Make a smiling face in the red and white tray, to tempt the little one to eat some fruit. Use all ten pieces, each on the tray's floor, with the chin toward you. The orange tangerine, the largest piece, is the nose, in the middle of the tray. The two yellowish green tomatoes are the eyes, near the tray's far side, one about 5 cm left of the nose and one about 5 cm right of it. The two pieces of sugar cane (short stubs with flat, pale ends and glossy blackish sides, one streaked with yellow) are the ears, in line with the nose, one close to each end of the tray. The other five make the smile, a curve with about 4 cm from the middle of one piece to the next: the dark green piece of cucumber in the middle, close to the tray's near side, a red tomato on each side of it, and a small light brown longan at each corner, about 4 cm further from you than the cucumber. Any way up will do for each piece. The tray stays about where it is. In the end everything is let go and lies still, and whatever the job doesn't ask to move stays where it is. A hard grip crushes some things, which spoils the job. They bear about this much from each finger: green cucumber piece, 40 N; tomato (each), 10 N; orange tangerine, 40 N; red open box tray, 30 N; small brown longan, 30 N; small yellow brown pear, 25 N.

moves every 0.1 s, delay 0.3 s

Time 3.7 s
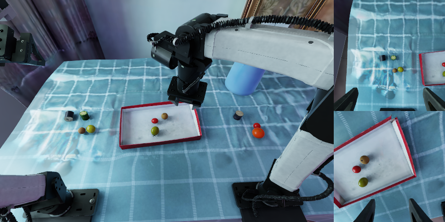C553 R511601327505599512595499469048 L407560329497587548600501505094

R462526493494508503500
R470521493495507503500
R474518494496506503500
R478516495496506503500
R479515495496505502500
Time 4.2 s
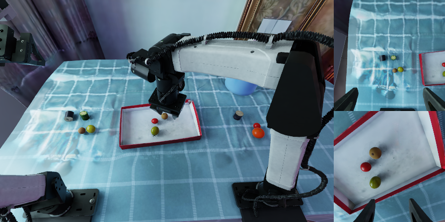C553 R497613325504600505592499462048 L407560329497587548600501505094

R481515495496504501500
R484512495497504501500
R487510495497503501500
R489508495498503501500
R489508495497502500500
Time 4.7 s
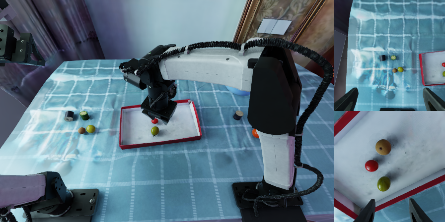C553 R491619324502600502590499457048 L407560329497587548600501505094

R489508495497502500500
R490509495497502500500
R492507495497502499500
R494504495
R495502495
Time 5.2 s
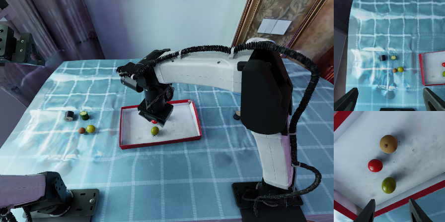C553 R489622324500600501589500455048 L407560329497587548600501505094

R497502494
R497501494
R497501495
R499501495
R502502495
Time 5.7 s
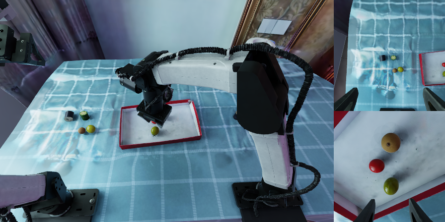C553 R487622324500600501589500454048 L407560329497587548600501505094

R504501496
R505501497
R504500498
R503500498
hold
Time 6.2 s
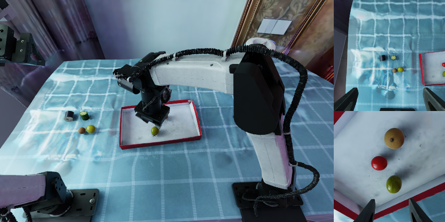C553 R486623323501600500589499454048 L407560329497587548600501505094

hold
hold
hold
R497505500501504500500
R494510500501508500500
